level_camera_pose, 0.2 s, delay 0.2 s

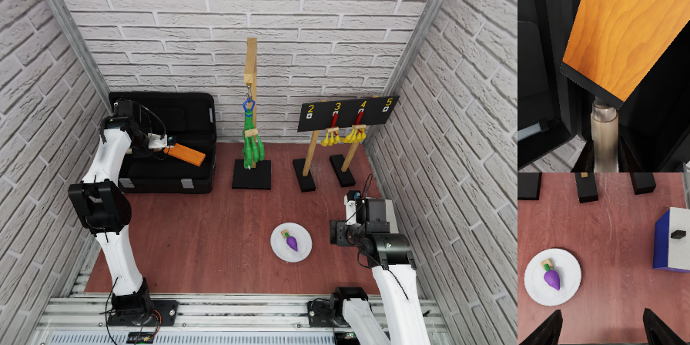R 269 694 333, 1 82 57, 100 -1 -1, 77. L -406 704 668, -6 87 49, 11 49 -86, 22. Camera 904, 1 79 62, 100 -1 0
R567674333501582557600499499077 L399676417494587549511549414022

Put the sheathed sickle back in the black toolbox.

R567674333501583556600499499078 L388688428496586550503550414000
